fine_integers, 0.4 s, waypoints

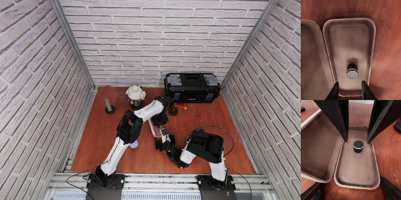R 270 -14 12, 84 33 -42, 36 -93 0, 90. L 343 4 49, -1 2 -100, 25 -97 -2, 36. Camera -116 73 900, 62 -1 -78, 1 -100 2
27030,-1403,1195,-24494,-4585,-15588,8969,34273,406,4894,-30990,-4013,162,3553

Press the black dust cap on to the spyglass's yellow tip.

27018,-1410,1192,-24508,-4601,-15574,9004,34631,65,2265,-31202,-3901,-77,3619
